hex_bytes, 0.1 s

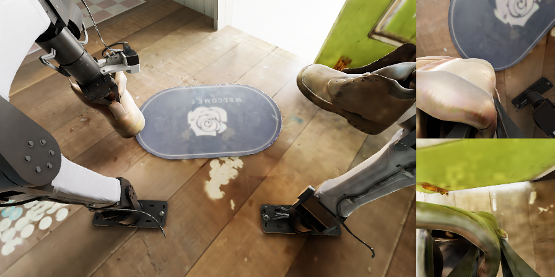R 533 355 349, 26 91 32, 64 8 -76, 31. L -262 355 344, 10 99 11, 62 3 -79, 27. Camera 546, -2 85 52, 100 3 0

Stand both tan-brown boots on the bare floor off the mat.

7F88AA7EC8117FA7ECFFF78E79F7F18027FC7D3FFF
